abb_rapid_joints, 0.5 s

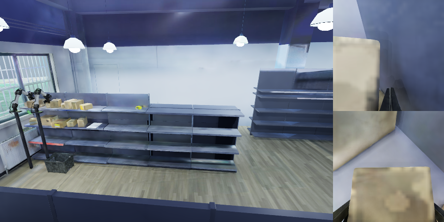R joints 7 112 72 -21 -24 -36, 445 -108 69, 40 46 -79, 76 -66 0, 94. L joints 7 125 94 -19 -1 -76, 561 298 86, 63 8 -78, 78 -15 61, 0. Camera -2938 -3084 1066, 95 10 -30, 10 -99 0
T_ROB_R: MoveAbsJ [6.8,112.0,71.9,-20.7,-24.2,-35.9], vmax, fine, tool0;
T_ROB_R: g_MoveTo 93.7;
T_ROB_L: MoveAbsJ [6.8,125.2,93.7,-19.5,-0.7,-76.0], vmax, fine, tool0;
T_ROB_L: g_MoveTo 0.0;

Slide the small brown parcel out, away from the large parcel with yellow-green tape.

T_ROB_R: MoveAbsJ [6.8,112.0,71.9,-20.7,-23.9,-35.4], vmax, fine, tool0;
T_ROB_R: g_MoveTo 94.0;
T_ROB_L: MoveAbsJ [11.2,115.9,79.5,-17.6,2.3,-72.2], vmax, fine, tool0;
T_ROB_L: g_MoveTo 0.5;
